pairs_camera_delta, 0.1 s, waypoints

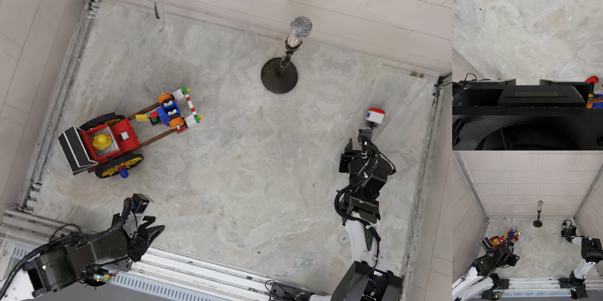R 378 -21 1069, 19 -71 68, -98 -7 20, 34. L -169 179 892, 64 -19 75, -71 -51 48, 30. Camera 1139, 0 -13 -99

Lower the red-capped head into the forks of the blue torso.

R: position x=+44 y=+3 z=+28 rotation rx=-4.6 ry=-9.8 rz=+11.1 grip=+1 | L: position x=+0 y=-1 z=+0 rotation rx=+0.2 ry=-0.2 rz=-0.4
